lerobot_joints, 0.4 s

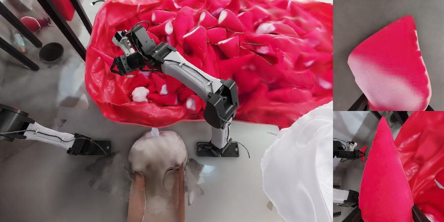R joints 48 109 104 -35 -27 22, 293 136 262, 11 81 -57, 66 -49 -57, 54. L joints 76 104 64 -30 9 23, 117 681 34, 22 28 -93, 77 -64 -1, 58. Camera -102 -75 854, 33 2 -94, 2 -100 -1
{"right_j1.pos": 48.2, "right_j2.pos": 108.8, "right_j3.pos": 103.9, "right_j4.pos": -35.1, "right_j5.pos": -27.3, "right_j6.pos": 22.1, "right_grip.pos": 59, "left_j1.pos": 75.7, "left_j2.pos": 104.5, "left_j3.pos": 63.9, "left_j4.pos": -29.5, "left_j5.pos": 9.1, "left_j6.pos": 23.5, "left_grip.pos": 63}

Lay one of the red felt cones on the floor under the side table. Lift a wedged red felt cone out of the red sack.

{"right_j1.pos": 48.3, "right_j2.pos": 108.2, "right_j3.pos": 103.4, "right_j4.pos": -34.8, "right_j5.pos": -27.2, "right_j6.pos": 22.0, "right_grip.pos": 56, "left_j1.pos": 75.8, "left_j2.pos": 104.9, "left_j3.pos": 63.7, "left_j4.pos": -29.2, "left_j5.pos": 9.7, "left_j6.pos": 23.6, "left_grip.pos": 59}
